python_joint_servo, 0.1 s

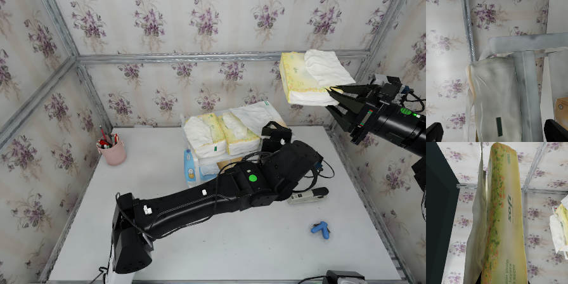R joints -3 61 96 -32 -50 90, 238 -186 560, 68 73 4, 7 0 -100, 20. L joints -70 113 115 -27 -60 68, 311 -124 364, 97 -12 -22, -21 4 -98, 92. Camera -115 23 807, 69 2 -73, 1 -100 -1
right.servo_j([-0.047, 1.062, 1.684, -0.566, -0.868, 1.563])
right.gripper.move(0.020)
left.servo_j([-1.223, 1.980, 2.000, -0.473, -1.045, 1.180])
left.gripper.move(0.092)

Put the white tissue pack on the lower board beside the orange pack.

right.gripper.move(0.000)
left.servo_j([-1.170, 2.021, 2.017, -0.406, -0.997, 1.214])
